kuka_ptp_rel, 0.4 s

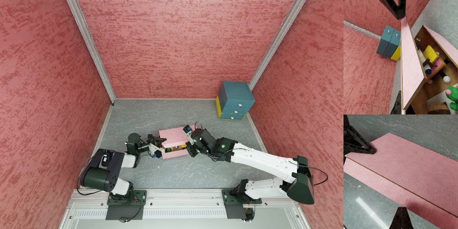R joints 58 75 59 -32 11 14, 224 -15 187, 51 44 -74, 64 -76 -1, 0. L joints -11 84 15 59 55 73, 272 111 147, 39 -91 -11, -44 -8 -89, 2. Camera -130 85 869, 64 -2 -77, -1 -100 2

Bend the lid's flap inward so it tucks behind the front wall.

R: PTP_REL {A1 -1.40, A2 0.56, A3 -0.36, A4 1.17, A5 -1.55, A6 -1.81}
L: PTP_REL {A1 0.35, A2 -0.03, A3 -0.06, A4 -0.26, A5 0.04, A6 0.13}
L: GRIP(0.0)
